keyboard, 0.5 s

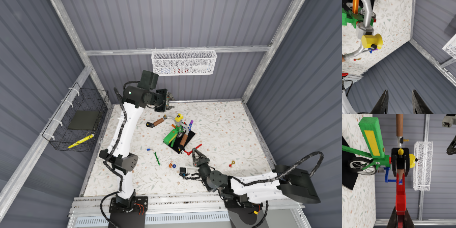R 113 686 321, -35 -2 94, -1 -100 -2, 7. L 3 508 487, 64 65 41, 9 -59 80, 33. Camera 898, -1 77 64, 100 1 0

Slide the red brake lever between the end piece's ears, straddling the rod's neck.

R> x7
